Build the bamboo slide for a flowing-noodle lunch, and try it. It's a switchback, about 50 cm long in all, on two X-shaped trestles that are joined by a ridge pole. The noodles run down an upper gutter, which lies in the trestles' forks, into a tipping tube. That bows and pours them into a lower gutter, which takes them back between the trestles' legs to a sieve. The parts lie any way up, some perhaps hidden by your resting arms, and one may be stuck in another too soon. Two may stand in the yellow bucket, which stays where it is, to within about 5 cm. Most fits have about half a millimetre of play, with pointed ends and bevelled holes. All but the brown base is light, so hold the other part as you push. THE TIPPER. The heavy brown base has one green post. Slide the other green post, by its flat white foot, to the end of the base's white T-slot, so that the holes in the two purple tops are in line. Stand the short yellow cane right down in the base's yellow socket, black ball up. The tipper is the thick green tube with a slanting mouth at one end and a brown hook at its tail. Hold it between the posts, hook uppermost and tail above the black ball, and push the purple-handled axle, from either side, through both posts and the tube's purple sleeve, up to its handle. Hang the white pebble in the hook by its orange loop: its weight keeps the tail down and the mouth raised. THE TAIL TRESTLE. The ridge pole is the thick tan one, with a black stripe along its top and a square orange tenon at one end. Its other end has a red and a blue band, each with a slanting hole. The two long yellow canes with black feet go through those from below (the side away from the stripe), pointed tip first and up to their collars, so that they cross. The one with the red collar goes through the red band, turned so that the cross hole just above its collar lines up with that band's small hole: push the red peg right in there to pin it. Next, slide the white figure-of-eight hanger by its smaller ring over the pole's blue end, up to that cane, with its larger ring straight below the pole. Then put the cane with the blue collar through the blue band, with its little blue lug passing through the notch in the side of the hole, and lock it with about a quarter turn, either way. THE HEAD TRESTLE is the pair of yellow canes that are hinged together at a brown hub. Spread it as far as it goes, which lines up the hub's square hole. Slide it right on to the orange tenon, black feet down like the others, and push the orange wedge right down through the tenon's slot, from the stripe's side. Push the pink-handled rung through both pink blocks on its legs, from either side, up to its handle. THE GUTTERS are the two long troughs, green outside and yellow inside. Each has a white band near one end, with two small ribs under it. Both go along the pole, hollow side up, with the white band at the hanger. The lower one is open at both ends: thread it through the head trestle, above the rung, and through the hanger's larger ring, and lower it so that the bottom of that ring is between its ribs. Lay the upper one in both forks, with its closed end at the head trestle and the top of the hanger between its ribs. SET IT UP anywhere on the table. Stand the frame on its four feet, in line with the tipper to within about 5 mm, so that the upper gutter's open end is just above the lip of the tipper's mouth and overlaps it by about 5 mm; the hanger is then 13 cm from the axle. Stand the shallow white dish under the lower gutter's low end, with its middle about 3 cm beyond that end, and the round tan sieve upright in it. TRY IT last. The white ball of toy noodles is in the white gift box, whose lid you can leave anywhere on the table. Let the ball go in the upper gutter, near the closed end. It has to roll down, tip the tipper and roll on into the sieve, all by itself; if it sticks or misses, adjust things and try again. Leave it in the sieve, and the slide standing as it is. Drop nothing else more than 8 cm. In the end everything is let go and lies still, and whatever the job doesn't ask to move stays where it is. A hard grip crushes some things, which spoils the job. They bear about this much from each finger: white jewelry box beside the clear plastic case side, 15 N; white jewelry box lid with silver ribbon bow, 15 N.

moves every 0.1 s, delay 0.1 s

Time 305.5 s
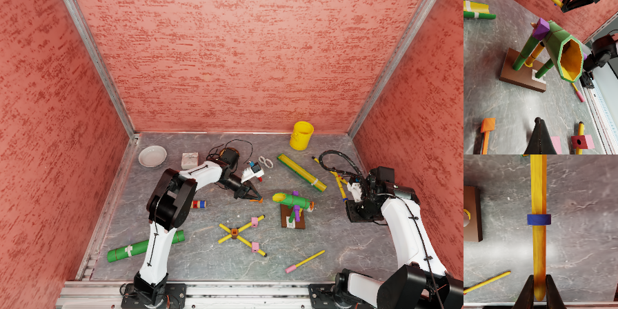C551 R605687337502598521600497504010 L525698357585542469496446416000

R477481523500481501491 L461476490505495499500
R477484527500481501491 L460477488505495498500
R478487528500482502491 L462479486503495499500
R475489533501481502491 L471483489503497499500
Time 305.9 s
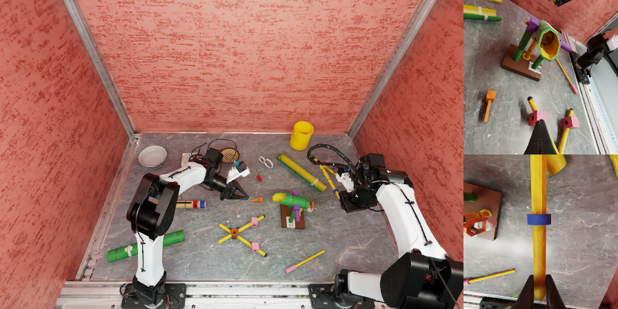C551 R599684344499598520598497520010 L514692355587542476501449414000

R473491535502480501491 L480487491
R472492534502481501491 L487491490501500499500
R470494534502481501491 L491494491
R469496535502481502491 L494494492
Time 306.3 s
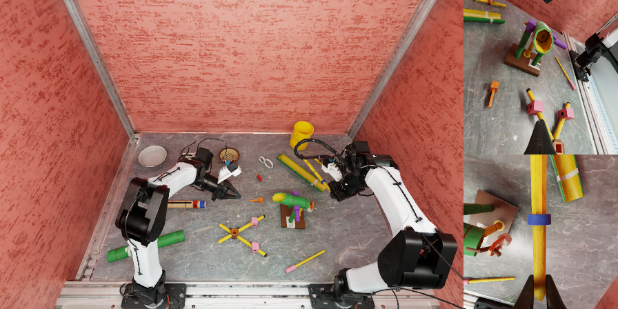C551 R592683354496598518593497538010 L508690354588542479503451413000

R468497534502482502491 L496493494
R466499533502482502491 L497493495
R463500531502481502491 L497493495
R463500530503482502491 L497493495
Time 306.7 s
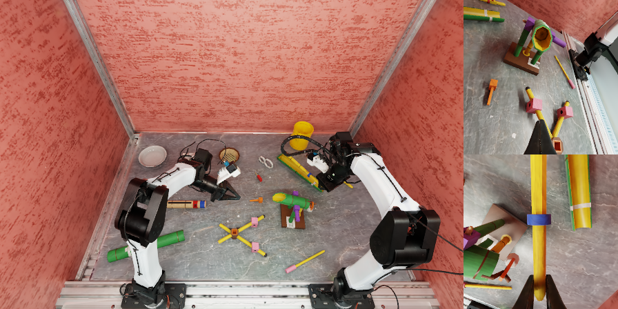C551 R584684364493598516585498553010 L507690353588542479502451413000

R461503529502482502491 L497493496
R459505529502482502491 L498495497
R458505529502482503491 L500498498
R456507526502482503491
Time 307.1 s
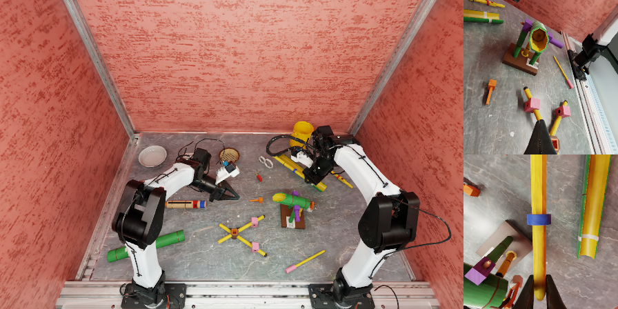C551 R573686372490599514574498567010 L507688352588542479502452412000

R456508523503482503491
R455508522503482503491
R453510521503482503491
R452511520502482503491
